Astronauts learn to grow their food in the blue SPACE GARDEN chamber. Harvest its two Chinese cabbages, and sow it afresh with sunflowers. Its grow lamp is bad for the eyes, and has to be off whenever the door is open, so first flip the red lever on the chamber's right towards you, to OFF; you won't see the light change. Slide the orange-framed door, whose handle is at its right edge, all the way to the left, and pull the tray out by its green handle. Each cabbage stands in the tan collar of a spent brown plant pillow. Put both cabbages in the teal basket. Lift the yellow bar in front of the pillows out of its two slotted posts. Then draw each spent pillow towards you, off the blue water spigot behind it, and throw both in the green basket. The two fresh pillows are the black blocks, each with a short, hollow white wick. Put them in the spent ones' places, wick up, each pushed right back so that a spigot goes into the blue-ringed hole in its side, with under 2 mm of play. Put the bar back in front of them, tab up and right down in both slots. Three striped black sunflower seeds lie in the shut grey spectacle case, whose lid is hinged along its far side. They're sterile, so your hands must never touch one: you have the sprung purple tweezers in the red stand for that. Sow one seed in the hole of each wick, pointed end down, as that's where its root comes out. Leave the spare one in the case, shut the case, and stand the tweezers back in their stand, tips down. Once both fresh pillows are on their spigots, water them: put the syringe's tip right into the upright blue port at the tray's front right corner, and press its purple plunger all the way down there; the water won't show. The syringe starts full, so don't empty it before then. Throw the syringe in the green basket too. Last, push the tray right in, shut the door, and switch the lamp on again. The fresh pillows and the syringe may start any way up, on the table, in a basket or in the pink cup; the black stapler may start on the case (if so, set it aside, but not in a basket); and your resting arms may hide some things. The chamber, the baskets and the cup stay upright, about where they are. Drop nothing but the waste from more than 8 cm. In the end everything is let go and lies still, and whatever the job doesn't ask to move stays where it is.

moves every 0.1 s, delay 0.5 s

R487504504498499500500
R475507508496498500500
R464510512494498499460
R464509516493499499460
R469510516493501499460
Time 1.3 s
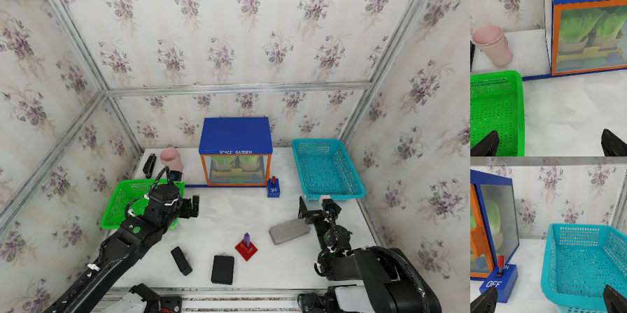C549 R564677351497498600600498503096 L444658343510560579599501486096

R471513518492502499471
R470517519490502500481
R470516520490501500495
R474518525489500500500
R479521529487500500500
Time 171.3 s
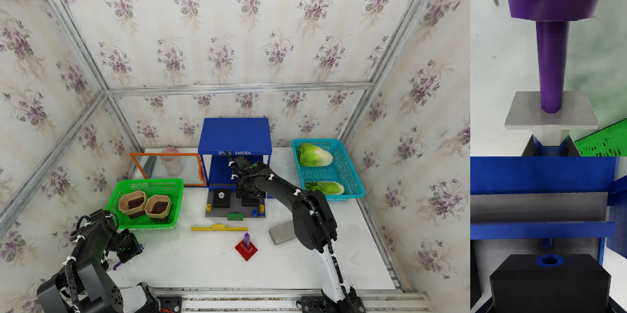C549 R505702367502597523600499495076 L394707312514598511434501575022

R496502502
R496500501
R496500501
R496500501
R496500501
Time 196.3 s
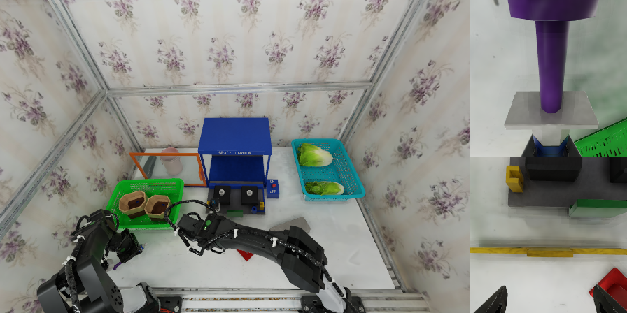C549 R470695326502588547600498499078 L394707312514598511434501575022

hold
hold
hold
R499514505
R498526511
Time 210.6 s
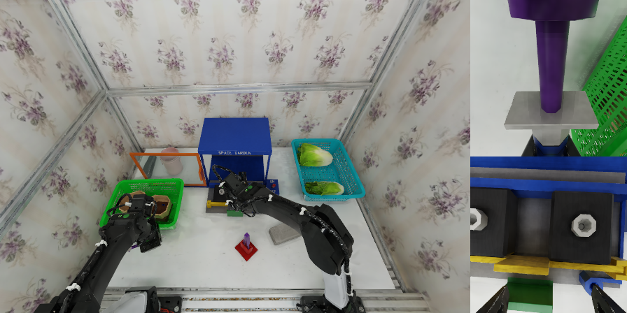C549 R496696355495590544600503505075 L414695318494598516464483592022

R513456508514467518500 L517480514502516520490
R514457506515466518500 L518480515502516521490
R516458504515466517500 L519479515503516522490
R518460499514466517500 L520479516503516523490
R519461496513466516500 L521480516504515523490
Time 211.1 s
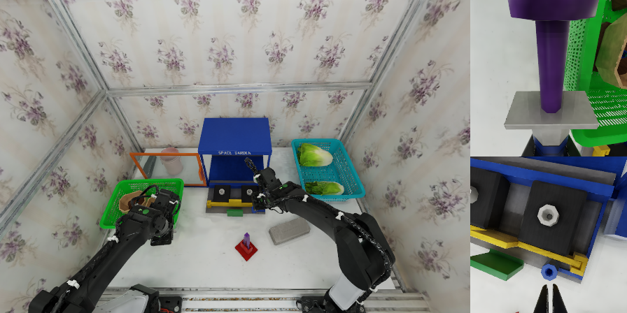C549 R512693354471588537594519528002 L425688322483596522495476597022

R519459497514466516500 L523480517504515524490
R519461498514466516500 L525481518505515524490
R521467495512466516500 L527482519506514525490
R522471492511467516500 L527483520507514525490
R513474490510474512500 L515486515506509520490
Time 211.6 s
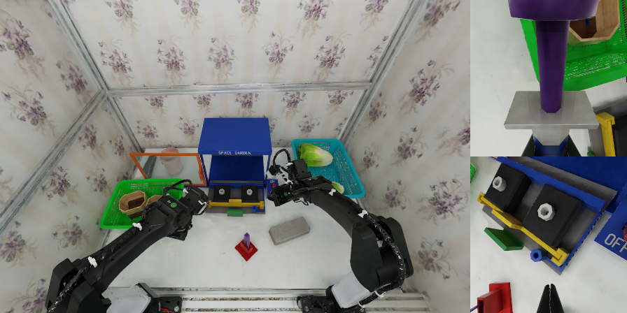C549 R524687355444579526577537552000 L438682327470590530526477594022

R496475488510478511500 L516487515507509519490
R483476487510480510500 L520486516508510520490
R481477492510483509500 L519488516508509518490
R486482496509488506500 L524492516509510519490
R492484498508493504500 L525492518510510520490
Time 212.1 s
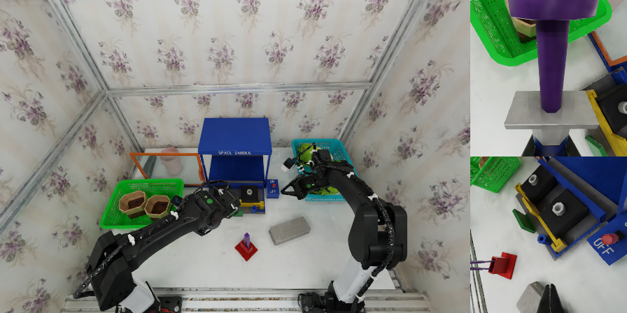C549 R536679357426566509550546574000 L453678333457580542551483584022

R494485500508495503500 L524491518510509518490
R495485502509496503500 L528494519511510518490
R495486502509496503500 L529495519512510518490
R495488502508497503500 L530495520512510517490
R497490501506498502500 L532498520514510516490
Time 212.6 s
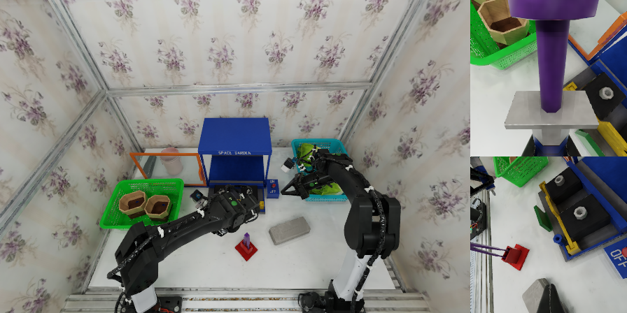C549 R534676354420560498533548581000 L464677337450569552563488576022

R499492501504499501500 L533499520515509515490
R500493501503500500500 L536499521517510514490
R500494500 L538502521517510514490
R500496499 L539503521517511513490
R500498499 L540504522518511511490
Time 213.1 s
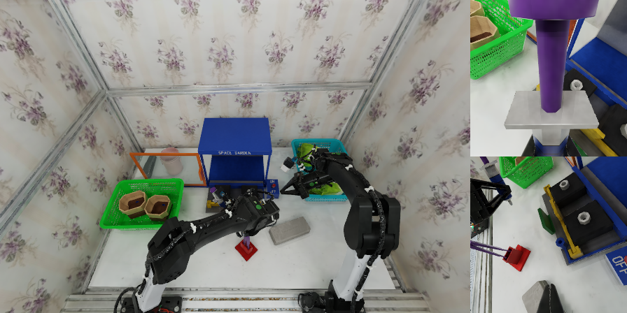C549 R533674354418558497529545584000 L478678343448555565573490567022

L540504521515513514490
L539504520513514516490
R500503500 L535502517511513516490
R500502500 L528505514509510514490
R501502500 L520510511508508513490
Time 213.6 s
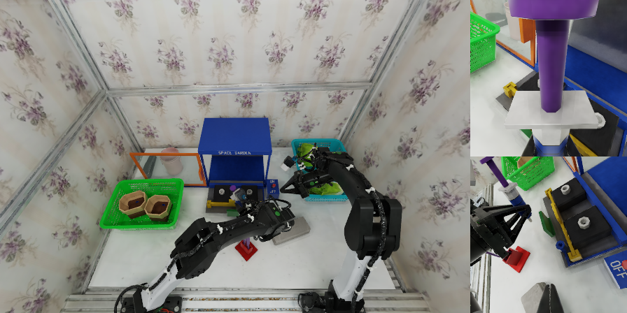C549 R533672355418557499528542586000 L493683349450539578581489557022

R501502500 L514515508506506512490
R501502500 L511515506505504510490
R501502500 L510505505506502506490
R501502500 L507504503506501505490
R501502500 L503507501505500505490
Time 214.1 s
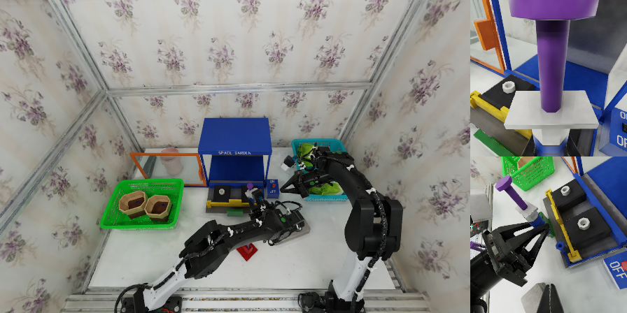C549 R533672355418557499528542586000 L505685354459525588590493544022

R501502500 L502510500504500505490
R501502500 L500512500504500505490
R500502500 L500513500504500505490
R500502500 L500510500504500505490
R501502500 L500507500504500505490
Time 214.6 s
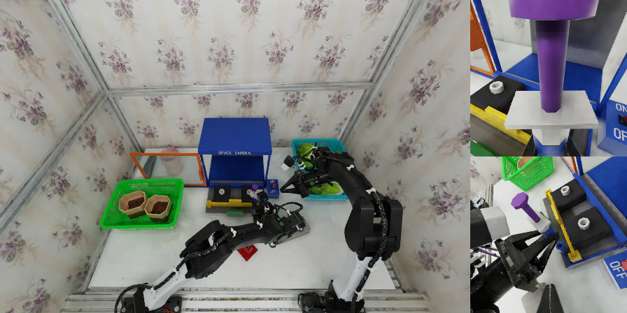C549 R533672355418557499529542586000 L508689356462522590592497539022

R500502500 L499505500504499505490
L499504499504499505490
R500502500 L499503499504499505490
L500501499504499504490
R501502500 L500499500504499503490
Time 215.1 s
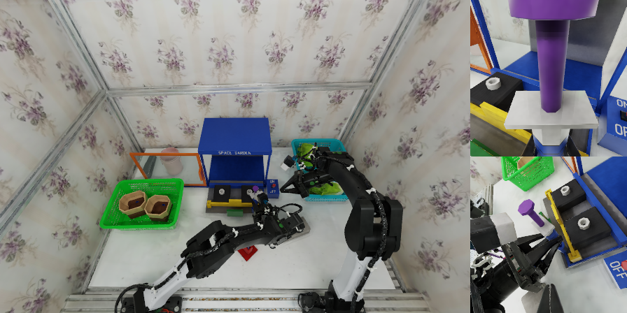C549 R533672355418557499529542586000 L508692356463522590592497538022

L501497500503500501490
L500496501
L500497501
hold
hold
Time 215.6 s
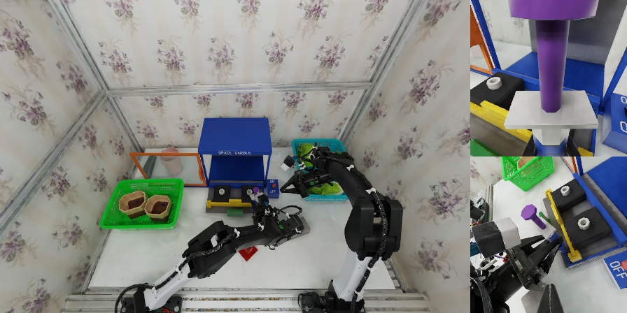C549 R533672355418557499529542586000 L508694356462519590592501539022

hold
L500497500
L500496500
L500496500
L500496500
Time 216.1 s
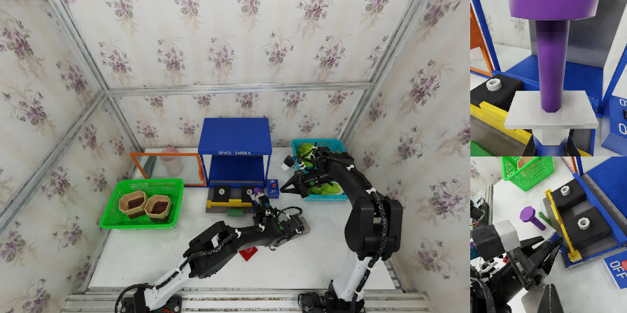C549 R533672355418557499529542586000 L508694356462517591592500539022

L500496500
L501495500
L501496500
L501497500
hold
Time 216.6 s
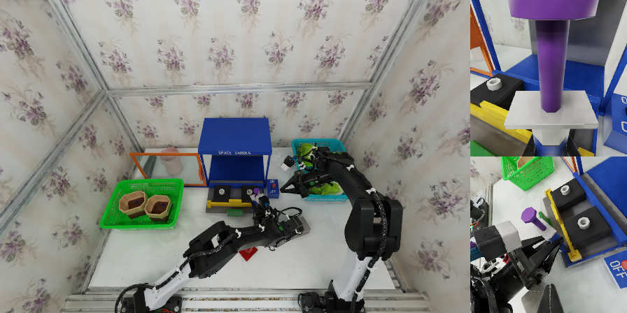C549 R533672355418557499529542586000 L508695356462517591592501539022

hold
hold
hold
L499501497499501500490
L498503494498502499490
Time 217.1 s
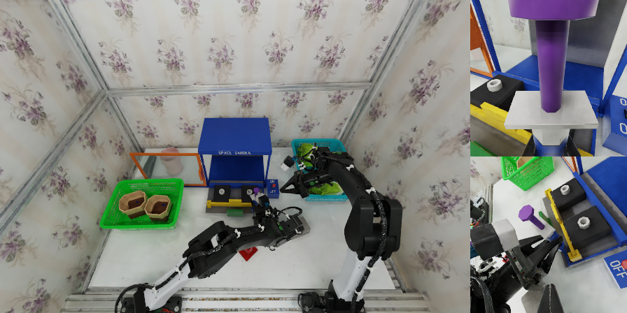C549 R533672355418557499529543586000 L508694356462516591592500539022

L498503495
L501504496
L503505498
L502506499
L501506499
L501506499
R489499499 L501508499
R478498499 L501510499
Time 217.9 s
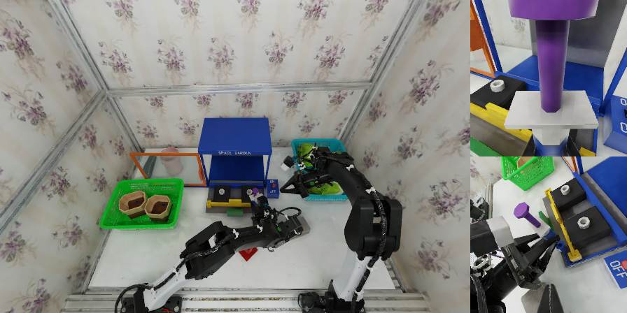C549 R533672355418557499529542586000 L507693355463517591593500538022

R468497499 L500511500
R463493501 L500514500
R475489503504502500500 L500512500
R479485505505503501500 L500513500
R481483506506503501500 L499516500
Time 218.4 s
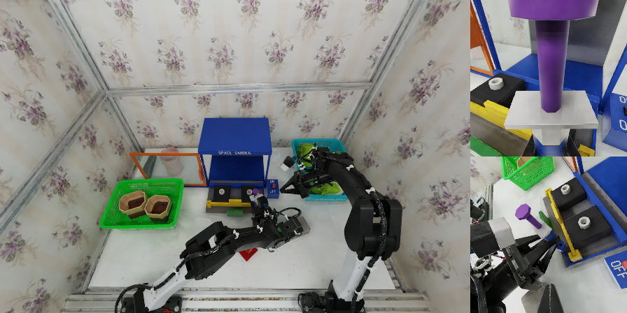C549 R532673354418558498528543586000 L508694355463518591593499537022

R480483505506503501500 L499517500499500503490
R483485504506502501500 L499517500498500503490
R486485503506502501500 L499517500498500503490
R488484504506502501500 L499518500498500503490
R488484504506502501500 L499519500499500503490
